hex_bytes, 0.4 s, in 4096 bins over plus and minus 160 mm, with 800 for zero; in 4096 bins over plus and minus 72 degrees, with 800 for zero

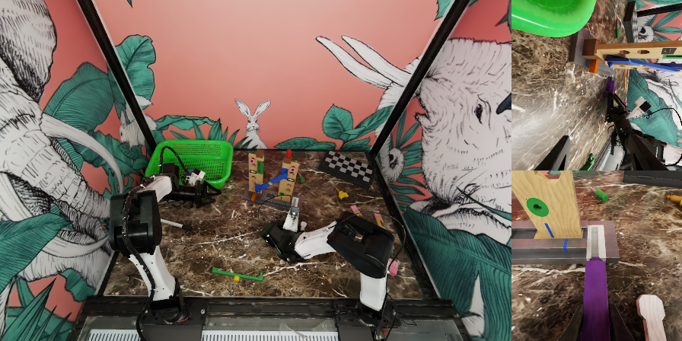R 150 850 432, 24 50 83, 96 1 -28, 22. L -152 751 494, 86 47 19, 47 -88 3, 55. Camera 879, 1 77 64, 100 -1 0

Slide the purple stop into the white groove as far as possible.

82B7F6837800800800FFF80080080080080080066F
